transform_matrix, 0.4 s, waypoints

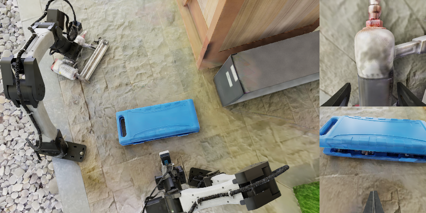R 31 -110 100, 67 32 -67, 45 -89 1, 0. L 405 371 28, 12 -4 -99, -26 -97 1, 70. Camera 13 -91 1136, 21 4 -98, 20 -98 0
right matrix: 0.597 0.448 0.665 0.031 0.309 -0.894 0.325 -0.110 0.740 0.011 -0.672 0.100; gripper: 0.000
left matrix: 0.960 -0.256 0.115 0.405 -0.252 -0.967 -0.041 0.371 0.122 0.011 -0.992 0.028; gripper: 0.070

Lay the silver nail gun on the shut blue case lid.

left matrix: 0.961 -0.253 0.111 0.405 -0.250 -0.967 -0.040 0.372 0.117 0.010 -0.993 0.026; gripper: 0.066
